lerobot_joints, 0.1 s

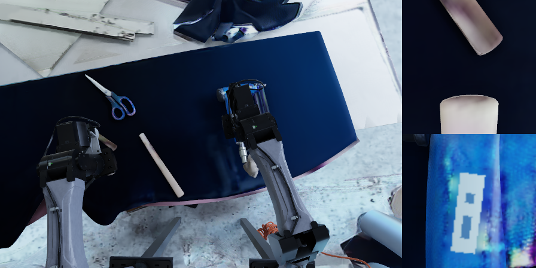R joints 18 126 121 -68 2 6, 470 -79 141, 27 6 -96, 20 -98 0, 42. L joints 13 103 92 -75 1 -6, 339 308 155, 6 1 -100, 33 -94 1, 24. Camera 304 3 931, 16 4 -99, 1 -100 -3
{"right_j1.pos": 18.5, "right_j2.pos": 125.9, "right_j3.pos": 120.9, "right_j4.pos": -68.4, "right_j5.pos": 2.1, "right_j6.pos": 6.0, "right_grip.pos": 45, "left_j1.pos": 13.1, "left_j2.pos": 102.8, "left_j3.pos": 92.5, "left_j4.pos": -75.4, "left_j5.pos": 1.2, "left_j6.pos": -6.4, "left_grip.pos": 26}

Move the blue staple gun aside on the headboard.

{"right_j1.pos": 17.6, "right_j2.pos": 129.8, "right_j3.pos": 132.7, "right_j4.pos": -67.8, "right_j5.pos": 3.2, "right_j6.pos": 4.1, "right_grip.pos": 0, "left_j1.pos": 7.8, "left_j2.pos": 99.4, "left_j3.pos": 91.4, "left_j4.pos": -75.1, "left_j5.pos": 0.2, "left_j6.pos": -13.0, "left_grip.pos": 0}
